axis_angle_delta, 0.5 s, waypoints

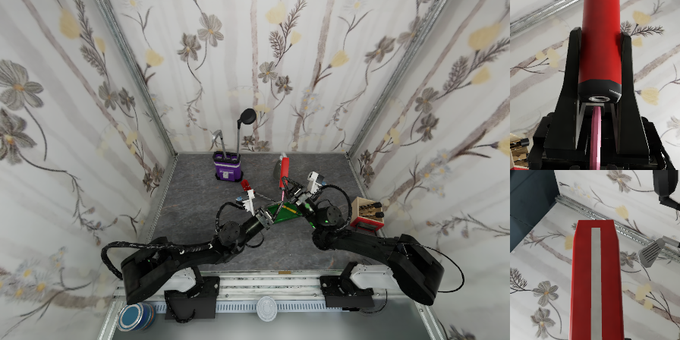R 278 -41 359, 64 62 45, 56 3 -83, 27. L 208 -22 313, 54 -78 32, -53 -3 85, 14. Camera -112 73 897, 63 -2 -78, -1 -100 1

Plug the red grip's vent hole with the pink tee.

right position: 0.0 0.0 0.0; gripper: 0.0
left position: 0.5 0.0 0.4; rotation: 0.08 0.98 -0.20 0.1; gripper: 0.0
